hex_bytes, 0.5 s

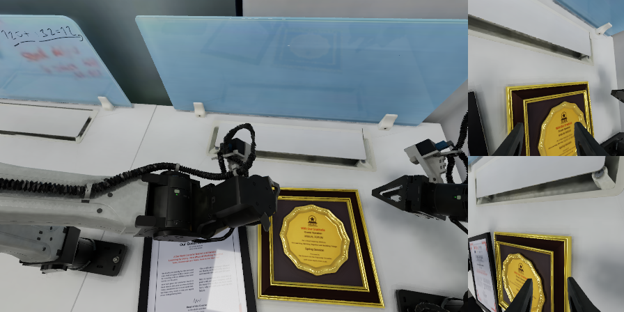R 290 483 166, -53 76 37, 81 59 -4, 36. L 32 452 173, 54 69 49, 82 -56 -13, 52. Camera 568, -6 87 50, 100 7 0

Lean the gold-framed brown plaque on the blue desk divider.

8087F17FA8068147F5A038037FF7FA80481080B748
